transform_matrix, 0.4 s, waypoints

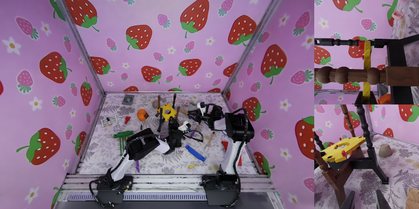R 424 -178 118, 34 94 -8, 90 -35 -25, 26. L 367 -40 141, 99 10 0, 0 0 -100, 8. Camera -124 55 882, 64 0 -77, 0 -100 -1
right matrix: 0.262 0.902 0.342 0.424 -0.018 -0.350 0.937 -0.178 0.965 -0.251 -0.076 0.118; gripper: 0.026
left matrix: 0.102 -0.003 0.995 0.367 -0.995 -0.003 0.102 -0.040 0.002 -1.000 -0.003 0.141; gripper: 0.008

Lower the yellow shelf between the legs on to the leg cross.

right matrix: 0.262 0.902 0.343 0.424 -0.018 -0.351 0.936 -0.178 0.965 -0.251 -0.076 0.118; gripper: 0.027
left matrix: 0.101 -0.002 0.995 0.368 -0.995 -0.003 0.101 -0.039 0.003 -1.000 -0.003 0.125; gripper: 0.000
